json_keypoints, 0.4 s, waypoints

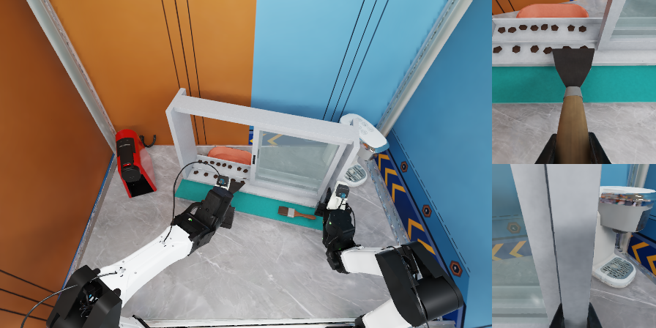R 409 -277 162, 96 -25 -9, -25 -97 0, 17. L 359 92 157, 69 -19 -69, -27 -96 -1, 27. Camera -54 52 901, 62 -4 -78, -3 -100 3
{"right": {"points": [293.5, -246.4, 173.0, 413.7, -258.9, 161.9, 404.3, -294.6, 161.9]}, "left": {"points": [275.2, 114.7, 240.8, 352.2, 69.5, 157.2, 364.9, 114.5, 157.7]}}

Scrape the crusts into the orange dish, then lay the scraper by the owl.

{"right": {"points": [296.2, -245.6, 175.7, 414.4, -266.4, 165.8, 409.3, -285.8, 165.7]}, "left": {"points": [276.5, 114.9, 235.3, 357.0, 82.8, 151.7, 362.5, 102.0, 152.0]}}
